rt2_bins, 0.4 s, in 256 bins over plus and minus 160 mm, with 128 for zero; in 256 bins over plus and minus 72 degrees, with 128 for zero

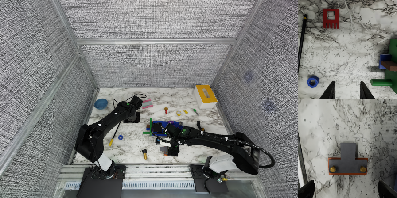R 135 -74 61, 2 26 -97, 100 -8 0, 87. L 299 165 131, 25 1 -97, 1 -100 0, 33. Camera -138 52 897, 64 0 -77, 0 -100 -1

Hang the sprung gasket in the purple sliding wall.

0 134 140 104 132 126 128 18 128 128 128 128 128 128 162
